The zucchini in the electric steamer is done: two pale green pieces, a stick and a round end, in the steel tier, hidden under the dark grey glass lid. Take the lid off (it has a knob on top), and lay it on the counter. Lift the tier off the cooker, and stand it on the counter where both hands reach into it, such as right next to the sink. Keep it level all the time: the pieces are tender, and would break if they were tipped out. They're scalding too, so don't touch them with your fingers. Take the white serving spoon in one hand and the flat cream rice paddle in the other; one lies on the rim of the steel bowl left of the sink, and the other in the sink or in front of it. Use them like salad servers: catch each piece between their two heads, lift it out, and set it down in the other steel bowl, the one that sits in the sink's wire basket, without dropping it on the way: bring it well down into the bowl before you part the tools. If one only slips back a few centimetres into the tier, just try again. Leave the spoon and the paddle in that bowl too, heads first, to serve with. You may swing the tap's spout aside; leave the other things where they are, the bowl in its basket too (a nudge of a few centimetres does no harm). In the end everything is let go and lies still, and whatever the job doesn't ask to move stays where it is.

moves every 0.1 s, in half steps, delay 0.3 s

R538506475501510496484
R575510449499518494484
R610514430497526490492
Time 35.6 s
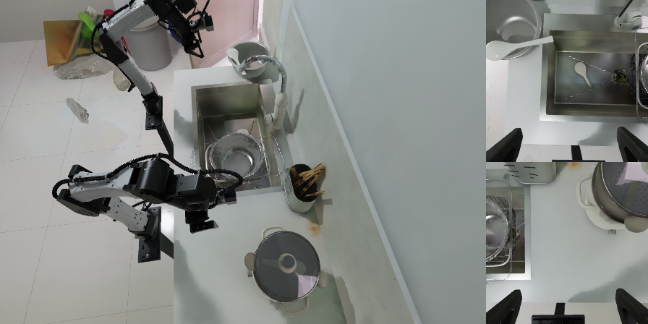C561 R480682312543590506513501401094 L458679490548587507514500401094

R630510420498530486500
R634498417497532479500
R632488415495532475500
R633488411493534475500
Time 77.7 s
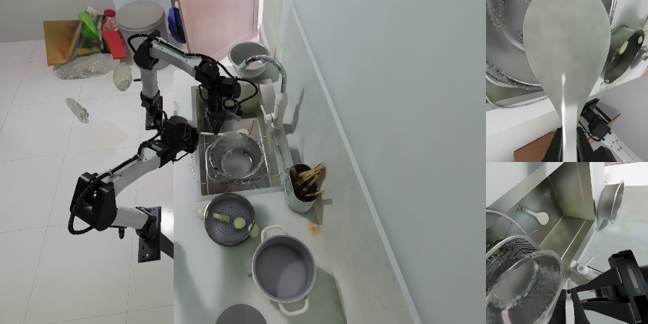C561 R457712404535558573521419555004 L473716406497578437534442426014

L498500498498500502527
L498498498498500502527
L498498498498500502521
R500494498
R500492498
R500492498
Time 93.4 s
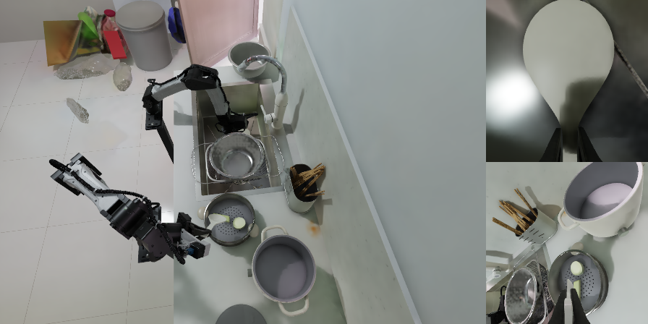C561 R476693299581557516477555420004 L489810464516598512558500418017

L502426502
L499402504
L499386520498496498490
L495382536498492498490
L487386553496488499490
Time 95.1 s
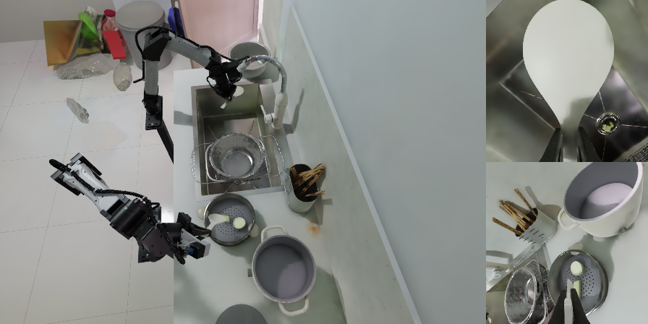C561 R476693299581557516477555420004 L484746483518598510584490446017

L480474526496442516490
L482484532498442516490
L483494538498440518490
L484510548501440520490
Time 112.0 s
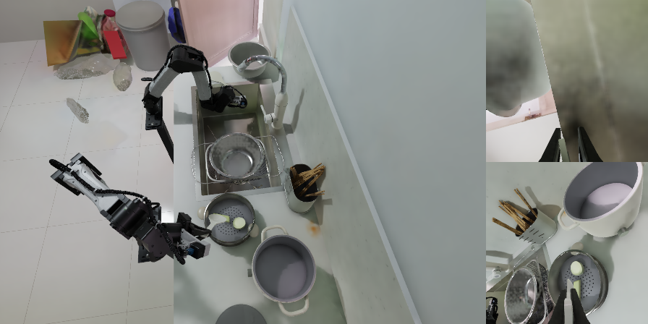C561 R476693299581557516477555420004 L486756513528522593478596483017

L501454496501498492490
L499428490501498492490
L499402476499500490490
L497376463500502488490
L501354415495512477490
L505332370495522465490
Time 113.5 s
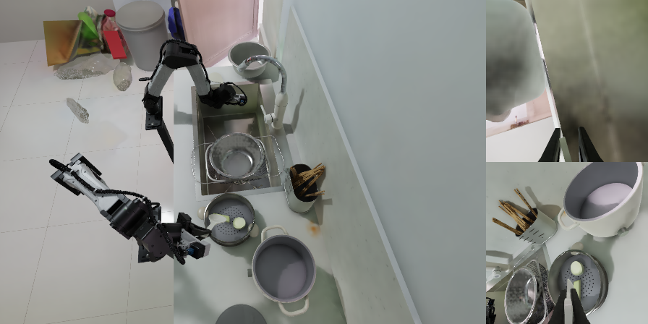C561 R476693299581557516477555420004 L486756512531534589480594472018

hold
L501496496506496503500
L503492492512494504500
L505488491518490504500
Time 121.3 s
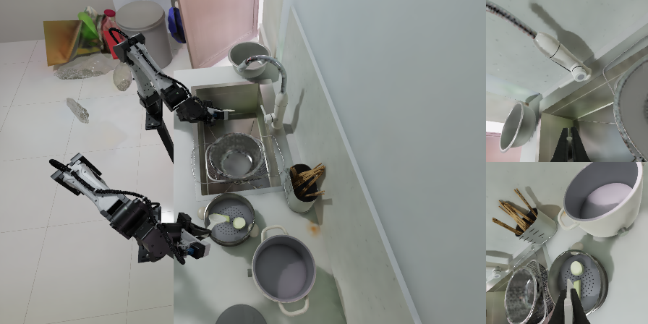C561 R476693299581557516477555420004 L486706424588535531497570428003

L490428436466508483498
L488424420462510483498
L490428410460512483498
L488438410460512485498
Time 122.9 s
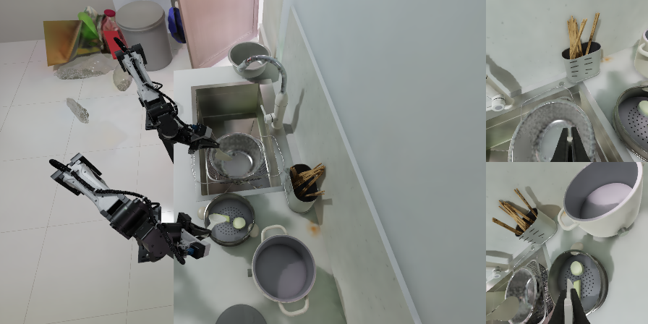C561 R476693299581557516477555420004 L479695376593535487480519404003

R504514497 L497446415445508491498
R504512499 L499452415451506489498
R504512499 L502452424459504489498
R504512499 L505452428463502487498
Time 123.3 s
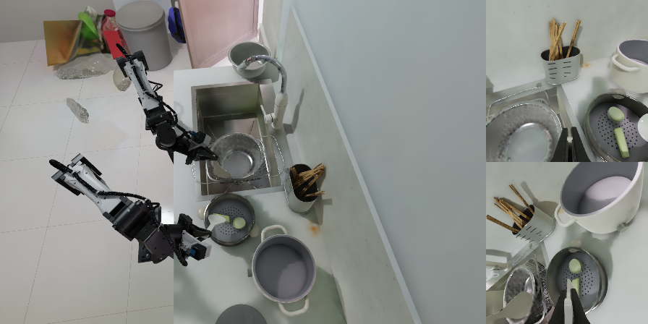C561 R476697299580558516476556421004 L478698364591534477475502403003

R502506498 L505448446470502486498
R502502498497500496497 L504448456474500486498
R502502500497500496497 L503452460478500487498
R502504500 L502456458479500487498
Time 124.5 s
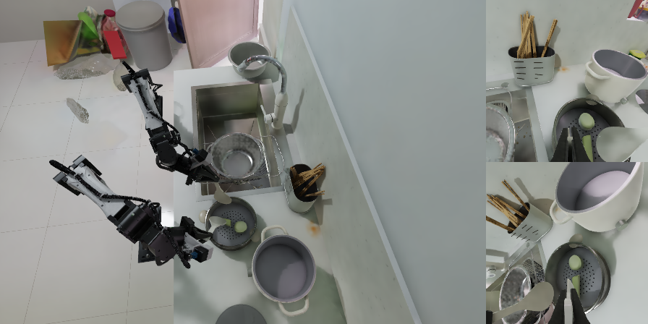C561 R477702299579559517475556421004 L480702347590529469472486405003

R500494502497500496497 L497454492489498490498
R500494502497500496497 L497456492489498490498
R500494500 L499458494491498491498
L502464498491498491498
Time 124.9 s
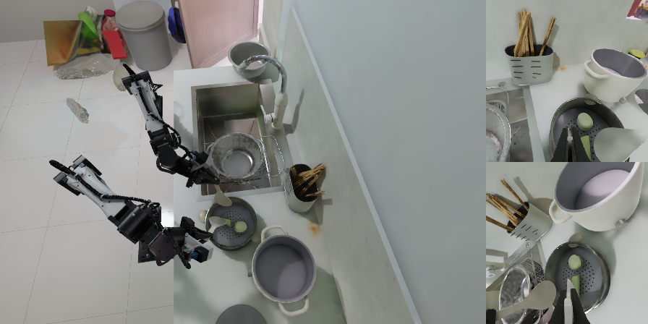C561 R477702299579559517475556421004 L480703345590529469472486405003

L504470503493496491498
L505478505497496494498
L503484504
L501490504
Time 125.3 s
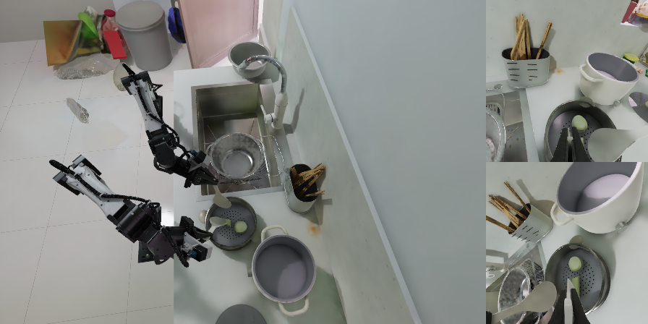C561 R477701299580557516476555420004 L479700344591526467471483406003

L500492502
L500494502
L500496502
L500496500
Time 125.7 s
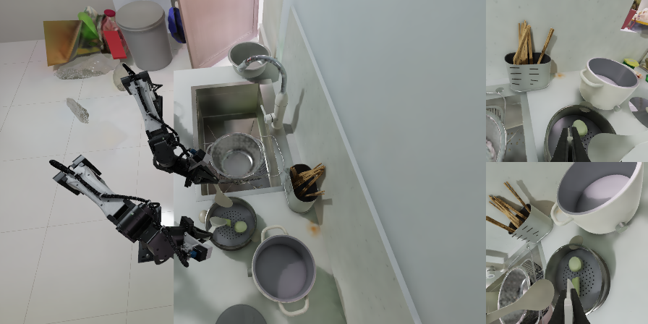C561 R477701299580557516476555420004 L480699344592524468472483406003

L500496502
L500496500
L500496500
L500496500
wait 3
R500502498
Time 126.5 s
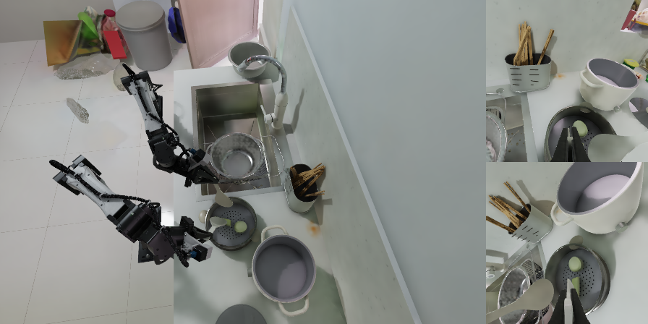C561 R477701299580557516476555420004 L480698344592524468472483406003

R499500496 L500500498
R499500490502500498497 L501502494500502498498
R498498484 L501504490
R498500482503498496497 L502510488
R498498486503494494497 L504512484501504496498
R499508492503492494497 L504528482
R501516496503492494497 L502544482
R501526504501490494497 L502560484
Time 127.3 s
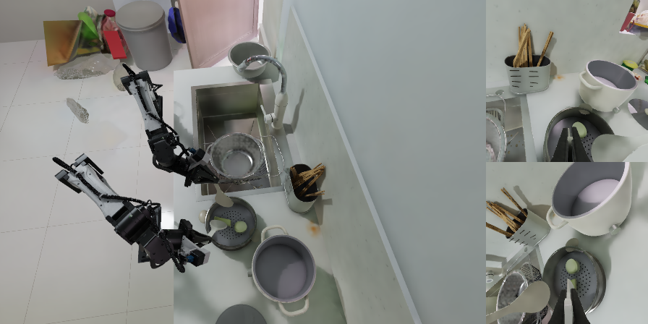C561 R476701295581557513474556421004 L480697344592523468472483406003

R503526504501490494497 L502574486
R505516505499492494497 L502580488506504503498
R506510503497492494497 L499584492508504503498
R506508503497494494497 L499584492510504503498
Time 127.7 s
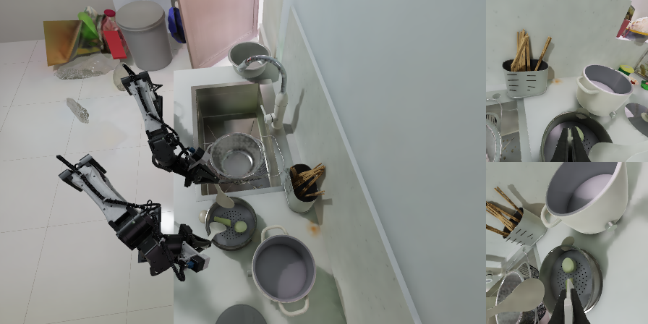C561 R475706294581557515473557423004 L481695342592519467471481406003

R505510505499494494497 L499584492510504503498
R503510504499494494497 L499582494510502503498
R503506504499494494497 L499582494509502505498
R503504504499494494497 L499580496509502505498
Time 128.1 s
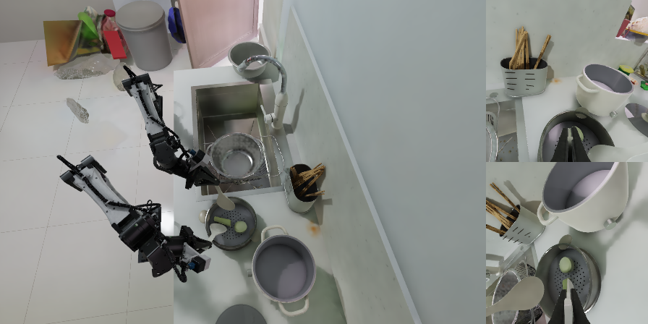C561 R475709293581557515474557422004 L481698342593518467471480407003

R503500504499494494497 L497576496509502505498
R503496504499494494497 L496572497509502505498
R503492504499494496497 L497570496509502505498
R503492506499494496497 L496568497509502505498
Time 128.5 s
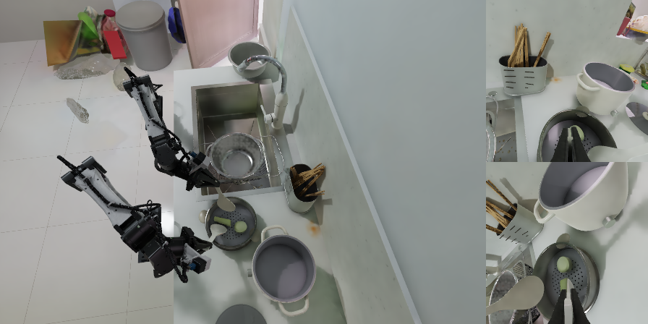C561 R476712293581557515474557422004 L481700342593518467470480407003

R503492506499494496497 L496568497509502505498
R503492506499494496497 L496568497509502505498
R503492504499494496497 L497562496509502505498
R501494504499496496497 L497540496506502503498
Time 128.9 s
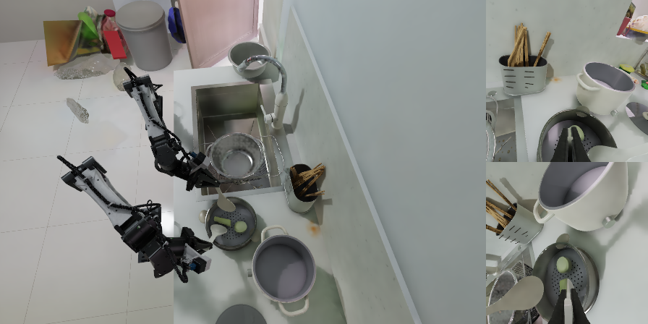C561 R476712293581556515474557422004 L481701342593518467470480407003

R502494502 L498510498
L498490498
L498486498
L498490498
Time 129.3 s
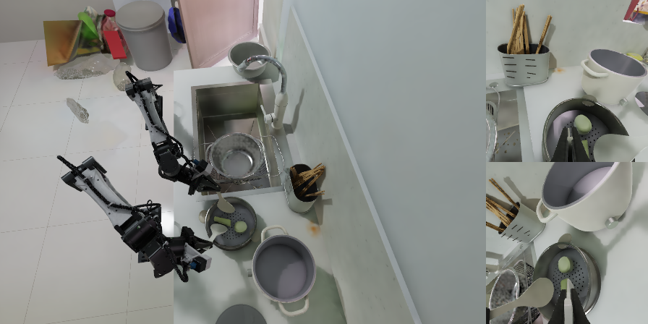C561 R476712294582555516477557421004 L481711342592522468471485406003

L498492498
L498492500
L498492500
L500492500
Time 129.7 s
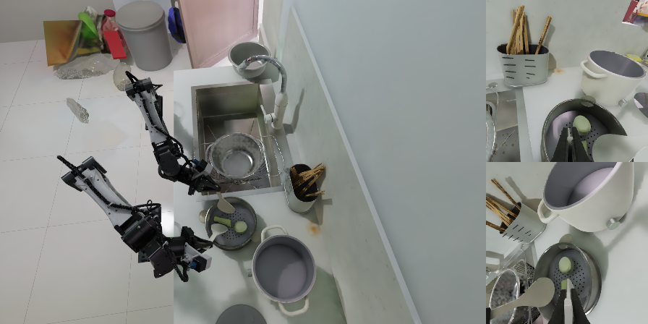C561 R476711294582555517478557421004 L481710342592521468471484406003

L500492500
L500492500
L500492500
L500494500
L500494500
L500494500
L500494502
L500494502
L500494502
R500506500 L500500502
R500512500 L500506502
R500518500 L500512500
R498526500 L500518500
R498528502 L500522500
R498526500 L500528500
R500526500 L500532500
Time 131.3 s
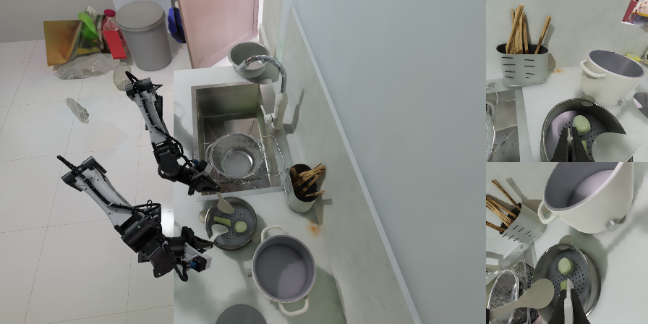C561 R476712294582554516478557421004 L481710341592521467470484406003

R500526500 L500536500
R500526500 L500540500
R498528500 L500544498
R500528500 L502548498
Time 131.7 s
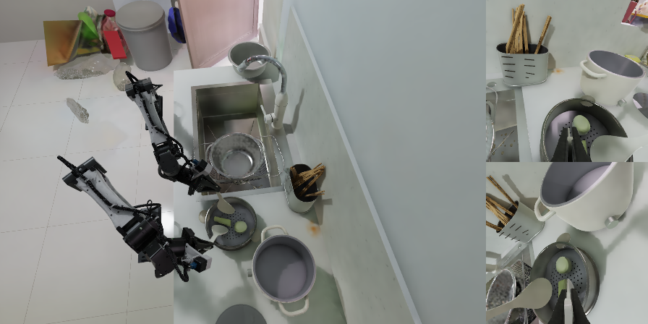C561 R476715294582554516478557421004 L480711342592521467470483406003

R498530500 L502552498
R496530499503500504497 L502552498506500503498
R500500500500500500497 L500500500500500500498
hold
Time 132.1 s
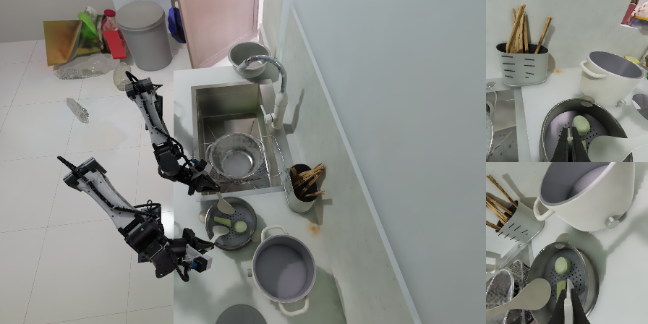C561 R476716294583553516479557420004 L480711342592520467470482406003

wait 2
L500508498
L502514498504500503498
L503520496505498505498
L503526496505498505498
L503530496505498505498
L503532494
L503538494
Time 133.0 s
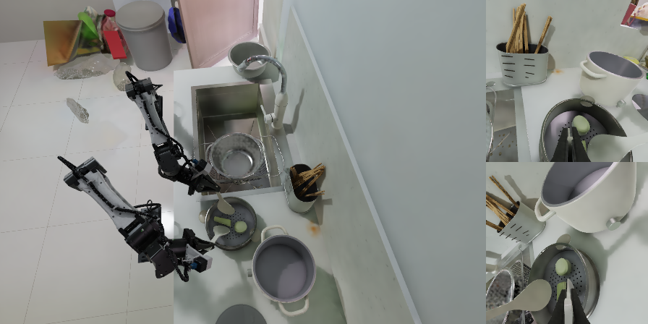C561 R477716294584552517481557420004 L480712342592520467470482406003

L503544494
L503548494
L503548494
L503548494
L503546494
L503544494
L501536494
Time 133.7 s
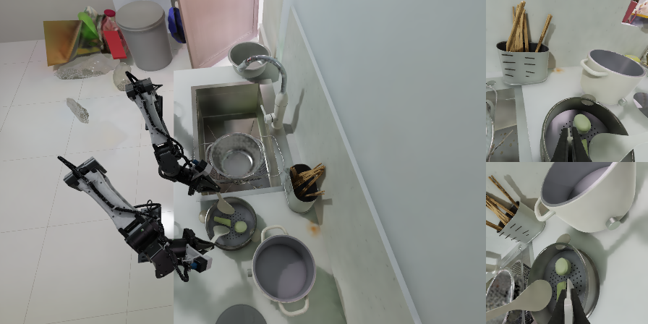C561 R477716294584552517480557420004 L480712342592520467470482406003

L500526498
L500500500500500500498
L500500500
hold
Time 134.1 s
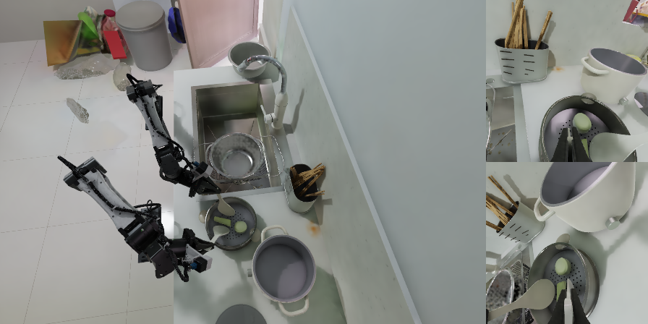C561 R477716294584552517480557421004 L481715341592520467471481406003

hold
R499500504 L500500502
R499500506 L497500504
R498502514 L497500506
R497504524 L497500510
R498506532506500501497 L494500511
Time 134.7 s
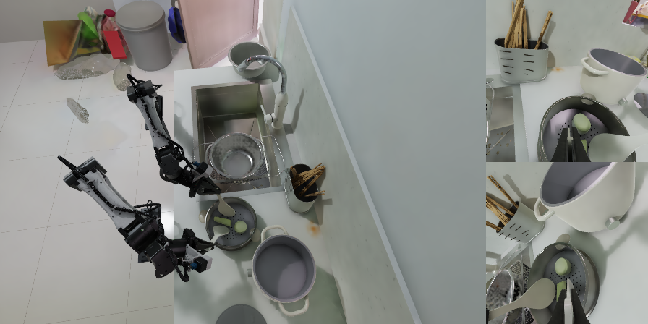C561 R477716294584552516480557420004 L481715341592519467471481406003

R499512538510500501497 L494500511
R500526534516500502497 L494500511
R500534528520502501497 L494500511
R500536516524502499497 L494500511
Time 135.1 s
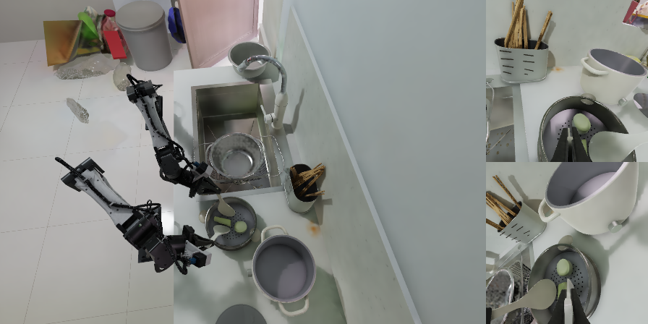C561 R477714296585551515481554418004 L481715341592519467471480406003

R503530508525502493497 L494500511
R502530502527500492497 L495500509
R500534502532496490497 L497500508
R500534502534494488497 L497498506
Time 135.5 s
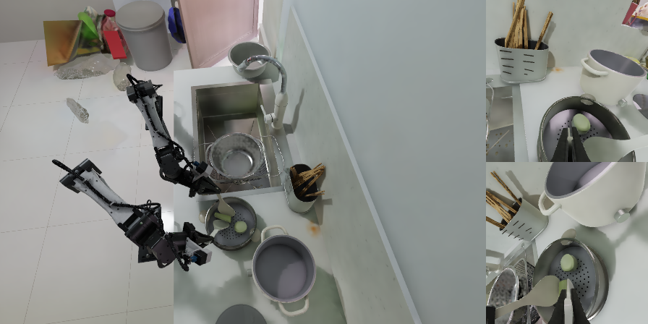C561 R476717299584552517480559422004 L481715342593518467471480407003

R499536504534494488497 L497500504
R497534508532492488497 L497498504
R497532508530492488497
R497528510526492489497
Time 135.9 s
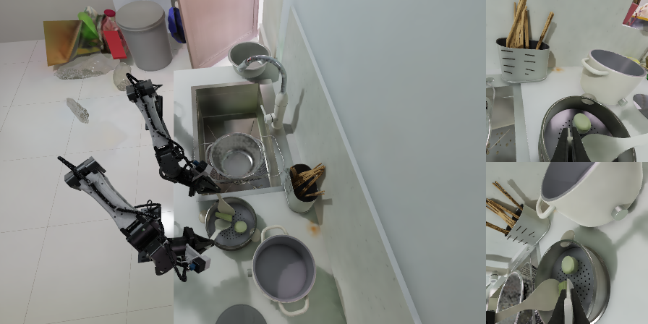C561 R476720297586547520480568429004 L480715342593519467471480407003

R496526514521492491497
R496520516517494492497
R494516517513494496497
R494514517511494495497
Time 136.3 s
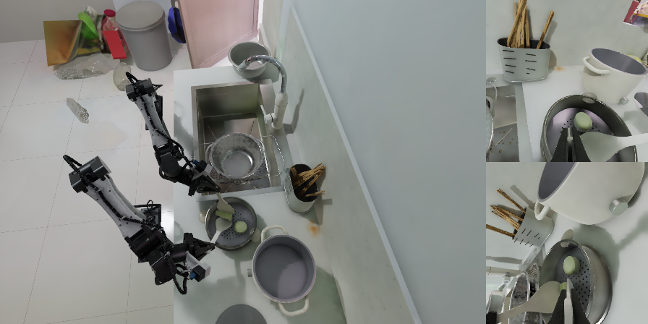C561 R476724295587541526483576438004 L480715343592520467471481406003

R494514515510496497497 L500498500
R494514515510496497497 L500494500
R494514515510496497497 L500490500
R494512513510496499497 L500484500
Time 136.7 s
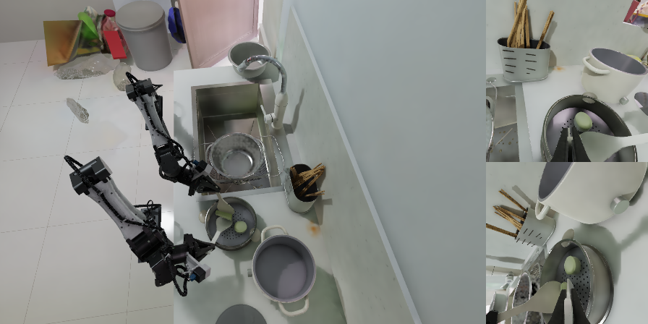C561 R476725295588539527484578439004 L480715343592520467471481406003

R497508510506496499497 L502480498
R499504508 L502478498
R501500508 L503474496
R503496510 L503472496494500497498
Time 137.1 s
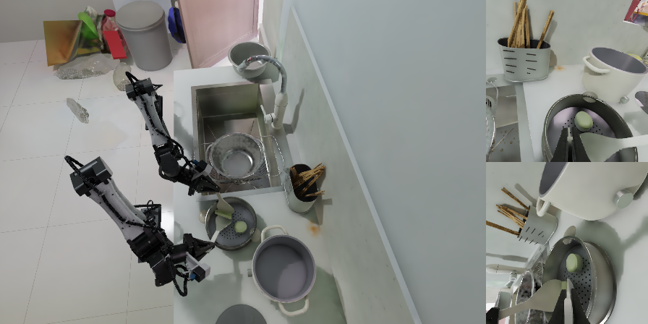C561 R476726297588537530486580442004 L480715343592521467471482406003

R504496513 L505472495494500497498
R506492515 L505470495492500497498
R508490515 L505468495492500497498
R506484513500502500497 L505462495490500497498
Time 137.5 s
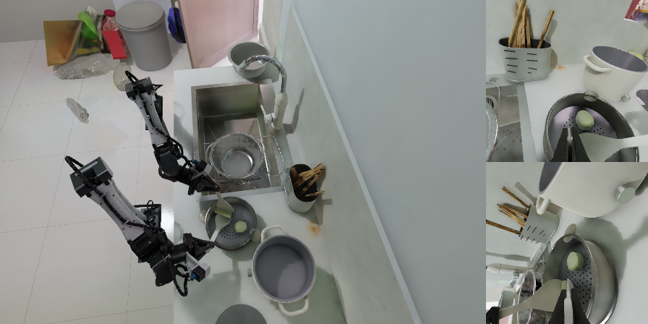C561 R476727297588537531486581443004 L480715343592522468471483406003

R503478510504502501497 L505458493488500498498
R501470504508502499497 L507448493486500498498
R500466500512502500497 L509436491484500498498
R501462494514500500497 L511424491482500498498
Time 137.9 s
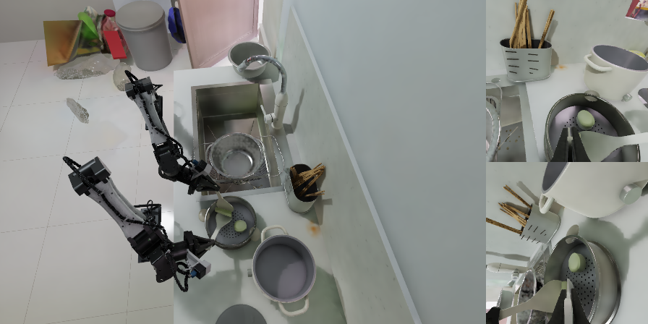C561 R476725299588536530487580442004 L479714344592522468471485405003

R504452488517498496497 L513410490480498497498
R507444481517498494497 L515398490476498497498
R507446479519498494497 L517384492471498494498
R506454485519498494497 L517378492467498494498
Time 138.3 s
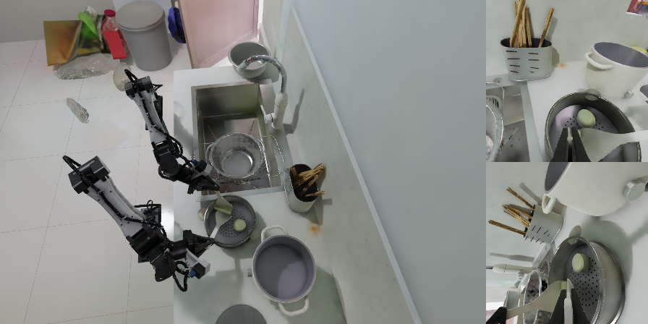C561 R476724299588535532487583446004 L479714344592525469471488405003

R504458486517498494497 L519378494465496493498
R505462491515498496497 L521380495465496491498
R505466491509498495497 L519392494465496491498
R505468493506498497497 L519396494465496491498
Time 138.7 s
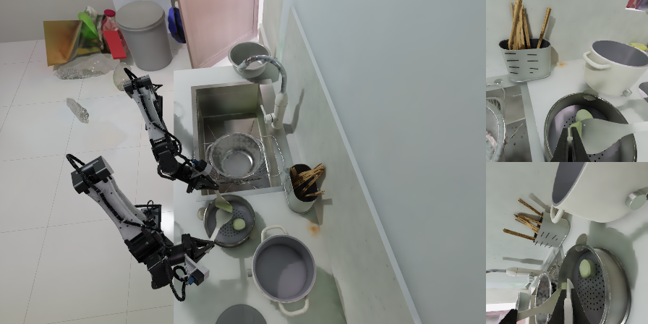C561 R476719296589530533488587453004 L479711343591528468470489405003

R505472491508498497497 L521394495465496491498
R506472489508498497497 L521390495463496491498
R506474489506498497497 L521392495463496491498
R505476491504498497497 L519392494463496491498
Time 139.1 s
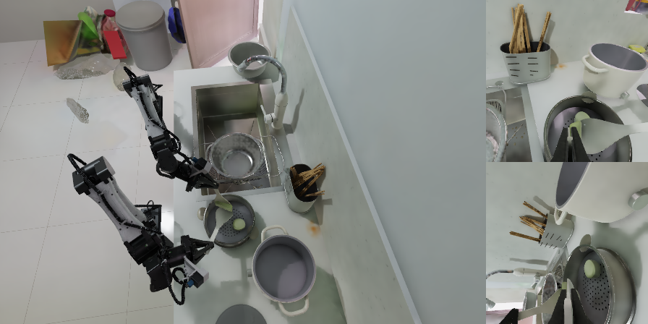C561 R476718296590528535489589456004 L479708343590528468470489405003

R505480491504498497497 L519392494463496489498
R505480491 L519394496463496489498
R505478491 L519398496463496489498
R505476493 L519398496463496489498
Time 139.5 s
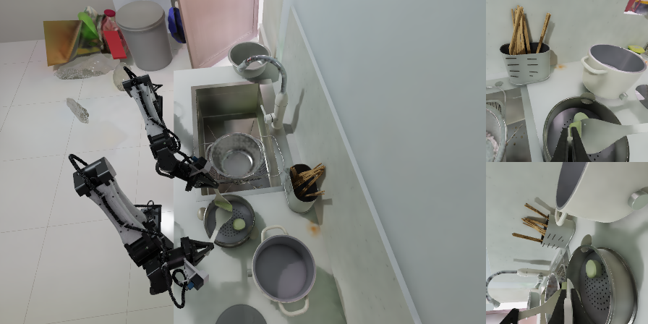C561 R476718295590526536490591460004 L479706343590529468470489405003

R507476493 L521400497463496489498
R507476493 L521400497463496489498
R507476493 L518408498467496490498
R505480495 L512426498473498490498
